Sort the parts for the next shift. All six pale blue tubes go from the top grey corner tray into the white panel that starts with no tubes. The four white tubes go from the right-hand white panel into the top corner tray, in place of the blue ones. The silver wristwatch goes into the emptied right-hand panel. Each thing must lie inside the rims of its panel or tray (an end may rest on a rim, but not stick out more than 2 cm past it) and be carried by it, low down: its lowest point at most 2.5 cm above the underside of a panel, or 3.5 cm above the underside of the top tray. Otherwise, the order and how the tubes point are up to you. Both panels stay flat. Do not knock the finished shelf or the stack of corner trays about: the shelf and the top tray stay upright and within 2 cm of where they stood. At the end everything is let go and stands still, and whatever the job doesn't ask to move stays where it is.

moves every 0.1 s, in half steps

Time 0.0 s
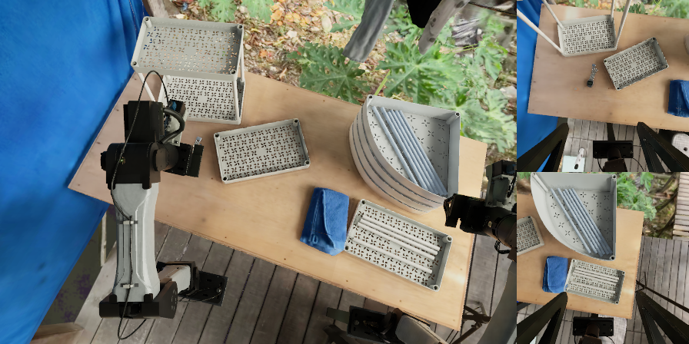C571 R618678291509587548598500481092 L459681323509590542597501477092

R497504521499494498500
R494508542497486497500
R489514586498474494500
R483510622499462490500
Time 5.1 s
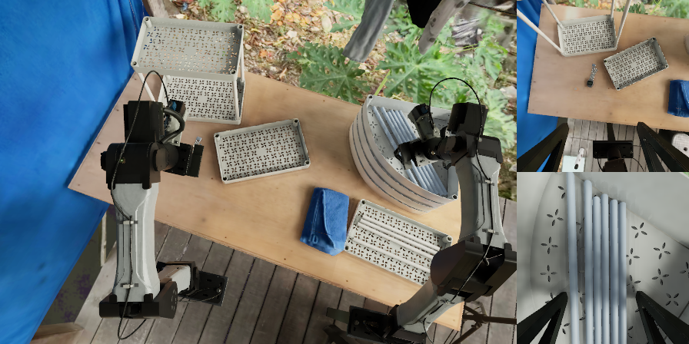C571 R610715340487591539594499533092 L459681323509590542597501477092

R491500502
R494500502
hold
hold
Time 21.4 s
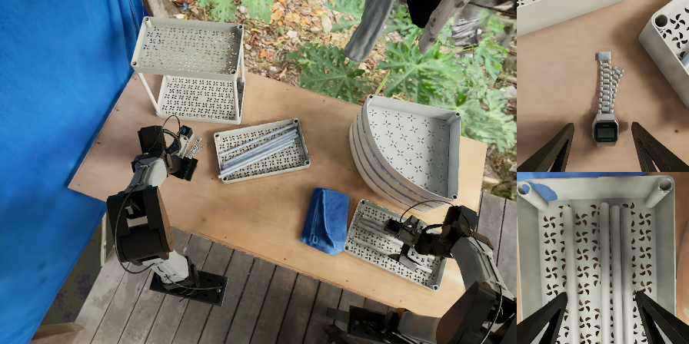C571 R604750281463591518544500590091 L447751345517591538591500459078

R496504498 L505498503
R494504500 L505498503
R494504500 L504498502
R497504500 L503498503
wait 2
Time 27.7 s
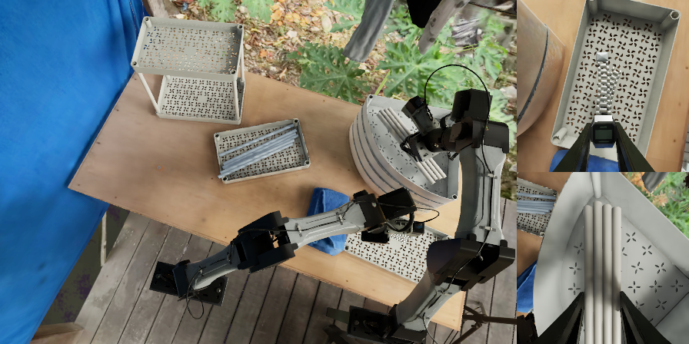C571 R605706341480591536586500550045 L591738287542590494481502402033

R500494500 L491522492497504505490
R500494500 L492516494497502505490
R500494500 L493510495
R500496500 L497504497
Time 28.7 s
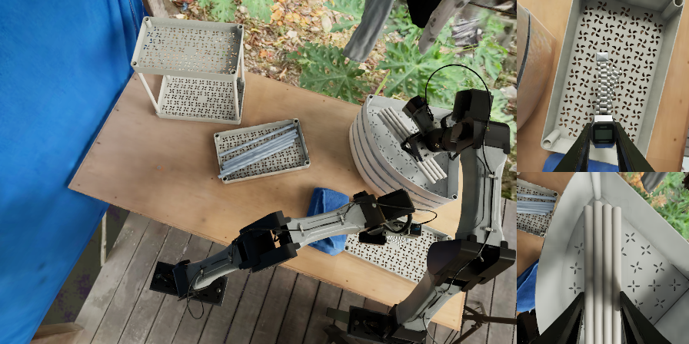C571 R605705341480591537586499550045 L590741286540591492480500402033

R503528495 L511526482500498494490
R502542487 L510540481
R501550486494500502500 L504542483500494500490
R501546489494500502500 L505534496500494500490
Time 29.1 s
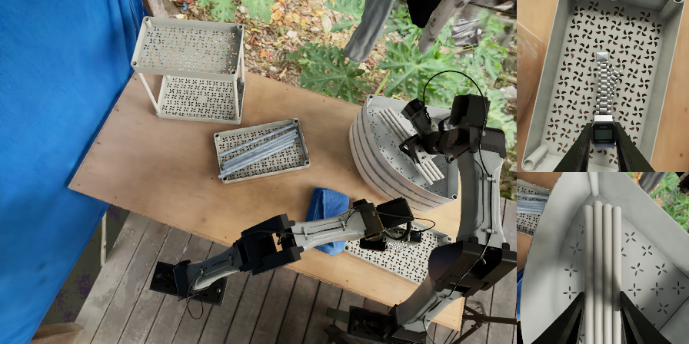C571 R605709341480590539587497550045 L592746282542590492479501402033

R499536490494500502500 L501532504500494503490
R499526493 L498526507501494502490
R499520496 L499520508500494500490
R499516496 L499510508500494500490
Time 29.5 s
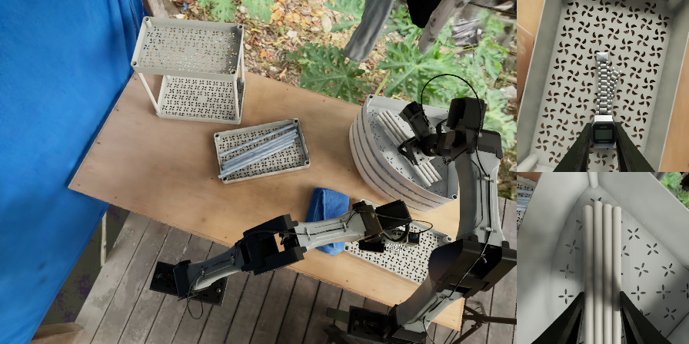C571 R606712341480590539587497550045 L592749282542590491479500402033

R498516494 L499506508501494502490
R498516494 L499506508
R499516493 L499504508
R499516493 L499502508
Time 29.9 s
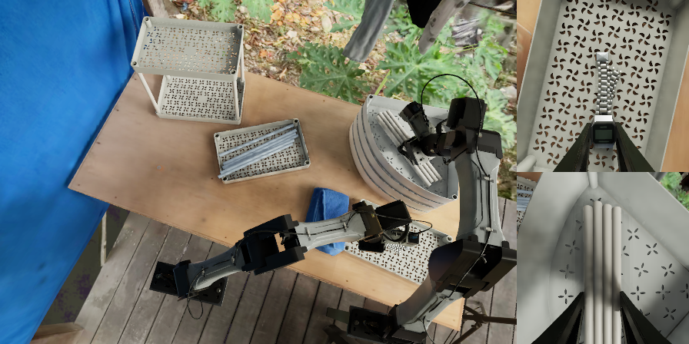C571 R606712341480590539587497550045 L592750282541591491480500402033

R499516493 L499502508
R498512494 L499502508
R497508497 L500502506
R499506498 L498502504
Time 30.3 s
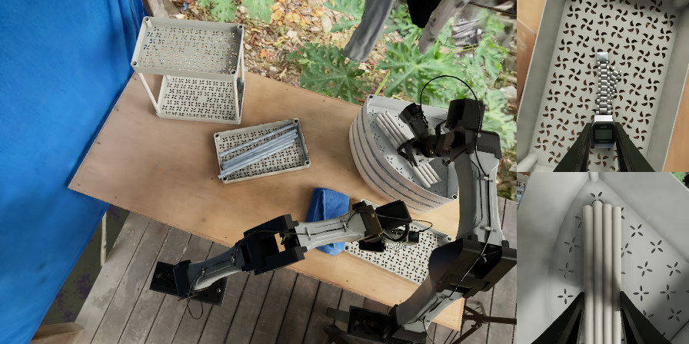C571 R606713341480591537587499550045 L592750282541591493481501402033

R499504498
hold
hold
hold
hold
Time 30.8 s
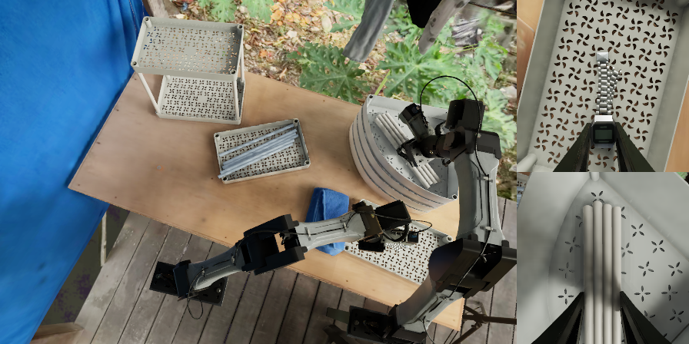C571 R605713341480591537587499550045 L592750282541591493482501402033

R500502500499500498514 L500498500500500497517
R500500500499500498513 L500496500500500497517
R500500500500500500508 L499494498500500500512
L500490500
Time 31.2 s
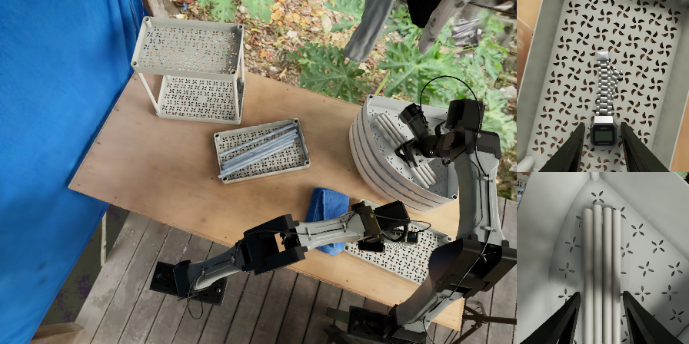C571 R605713341480591537587499550058 L592751283542591493482501402049

R500482500 L500470500
R500464500 L500450500
R501428507 L486416496
R504402517507500496500 L475384495502500493500
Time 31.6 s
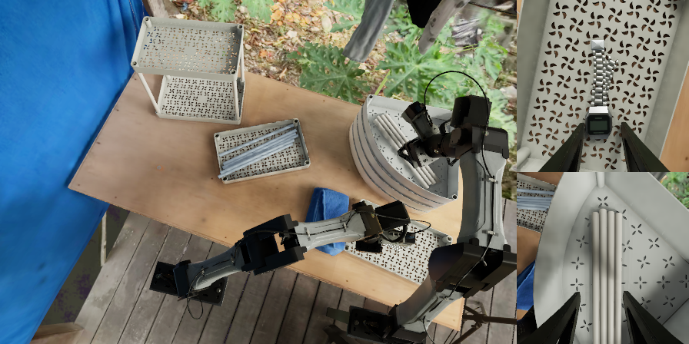C571 R605708338479591535587501550058 L589751282536593491482498402049

R505420522506500498500 L468378493504500486500
R505452525 L461390491504500483500
R505486522 L464428491502502490500
R505498522 L474458494500502494500
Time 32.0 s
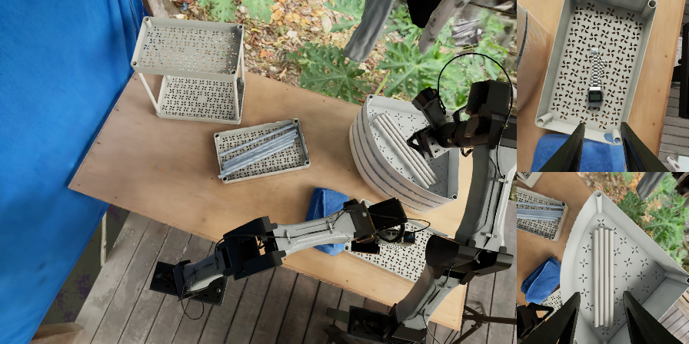C571 R605693339480590538587499550058 L582735280540591493482500402049

R504504517 L483476496
R503506516 L486476496
R503512513 L496470498502502493500
R503516513 L500464500502502490500
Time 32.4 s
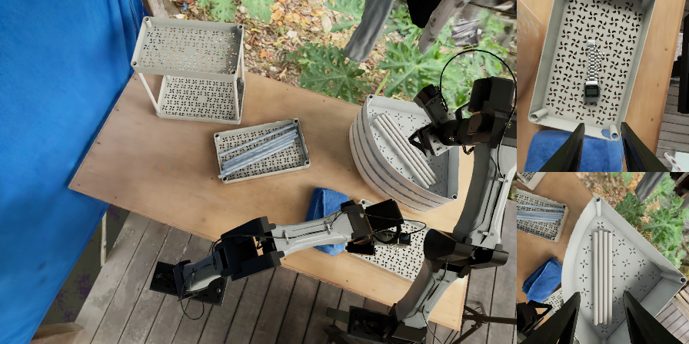C571 R605691340480590538587498550058 L580737279538592492482499402049

R503518513 L503464500502502490500
R503520513 L503466500501502492500
R503520513 L504468502502502493500
R502518509 L504468502502502493500
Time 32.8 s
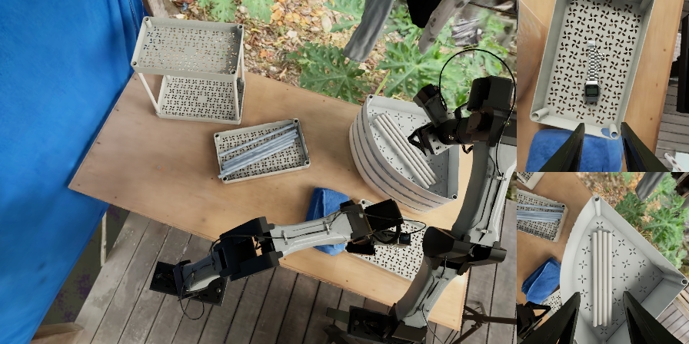C571 R605692341480590538587499550058 L580736279539592492482499402049

R501512507 L504470502502502493500
R501504502 L504478502502502493500
L503488500
hold
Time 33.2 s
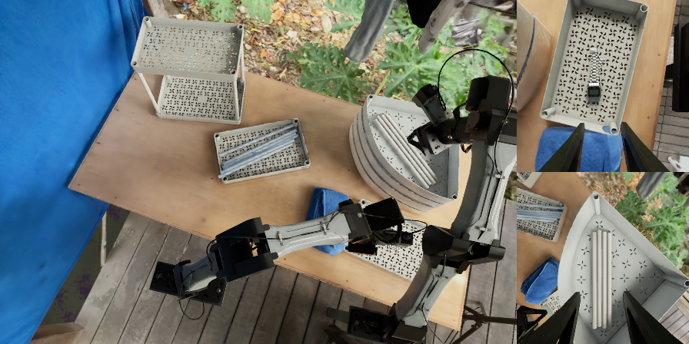C571 R605693341480591537587499550058 L580732279542591493481501402049

hold
L500504500
L500504500
L500504500
L500506500
L498504501
L497506500
L497506500
L499504498
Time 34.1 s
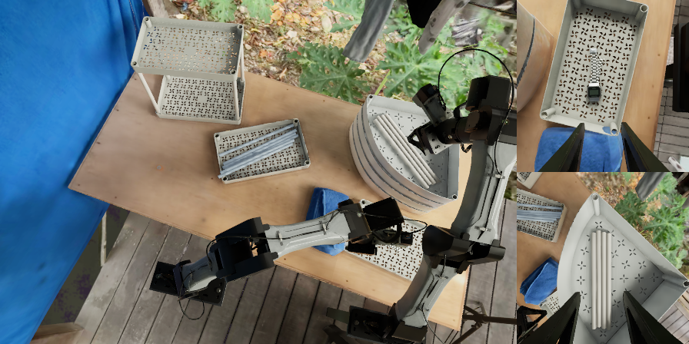C571 R606693341480591537587499550058 L580732279542590493481501402049

hold
hold
hold
hold
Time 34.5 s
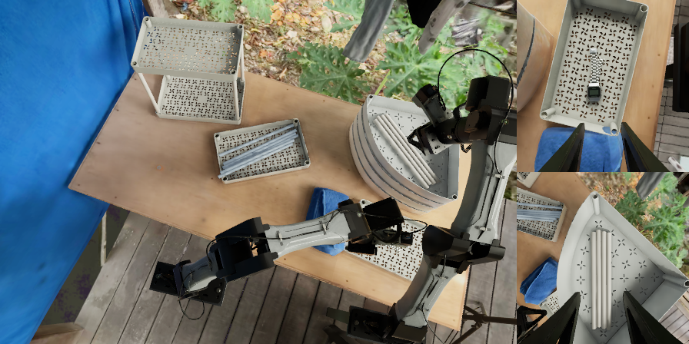C571 R606693341480591537587499550058 L580732279542590493481501402049

hold
hold
hold
hold
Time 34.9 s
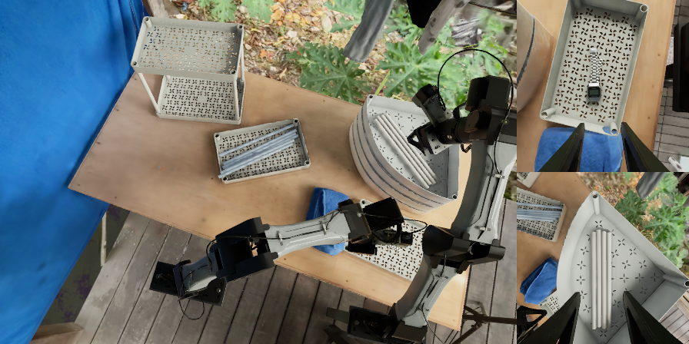C571 R606693341480591537587499550058 L580732279542590493481501402049

hold
hold
hold
hold
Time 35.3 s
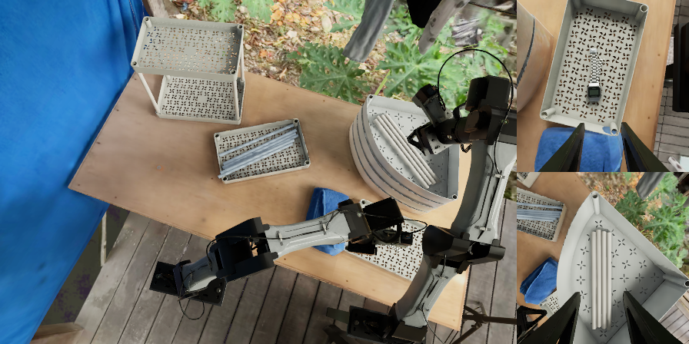C571 R606693341480591537587499550058 L580732279542590493481501402049

hold
hold
hold
hold
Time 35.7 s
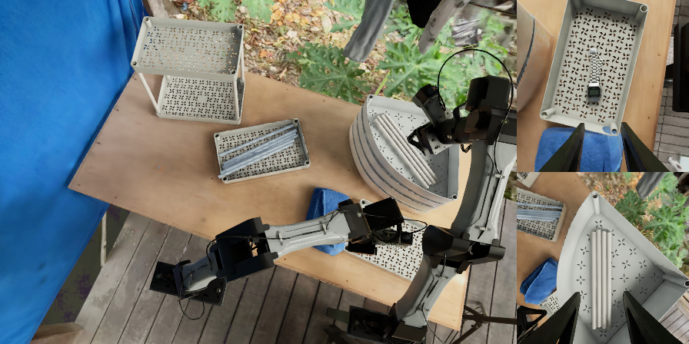C571 R606693341480591537587499550058 L580732279542590493481501402049

done
